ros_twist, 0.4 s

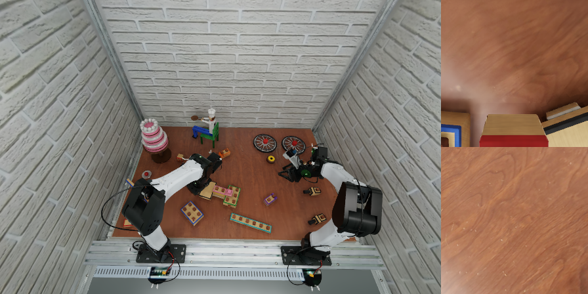R 355 -254 100, 36 65 -67, 74 -63 -22, 49. L 260 174 91, 11 24 -97, 75 -66 -7, 31. Camera -115 67 889, 62 0 -79, 1 -100 1

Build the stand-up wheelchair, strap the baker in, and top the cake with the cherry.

right_twist: {linear: {x: 0.038, y: -0.112, z: -0.008}, angular: {x: 0.03, y: -0.20, z: -0.19}}
right_gripper: {position: 0.050}
left_twist: {linear: {x: -0.109, y: -0.010, z: 0.011}, angular: {x: -0.02, y: -0.01, z: 0.01}}
left_gripper: {position: 0.000}
